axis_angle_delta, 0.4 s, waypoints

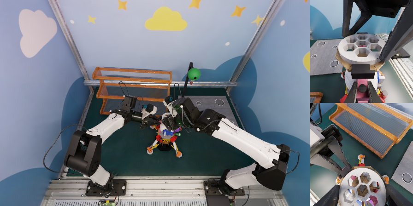R 266 -12 279, 56 42 -71, 59 -80 0, 70. L 274 39 228, -10 -97 -24, -99 10 1, 16. Camera -138 74 882, 64 -2 -77, 0 -100 2

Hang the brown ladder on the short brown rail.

right position: 0.1 0.0 0.0; rotation: -0.63 -0.77 -0.04 0.1; gripper: 8.9
left position: 0.0 0.0 0.0; rotation: 0.79 -0.54 -0.31 0.3; gripper: 3.5
